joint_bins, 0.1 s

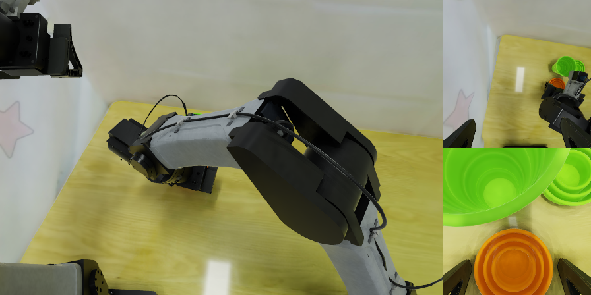R joints 59 124 85 -43 29 72, 286 96 23, 47 -14 -87, -26 -97 1, 92. L joints 14 78 99 -85 7 10, 275 277 315, 45 -1 -89, 3 -100 3, 92. Camera -48 0 594, 57 5 -82, 5 -100 -2

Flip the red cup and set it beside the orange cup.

127 120 130 118 127 125 254 128 128 128 128 128 128 255
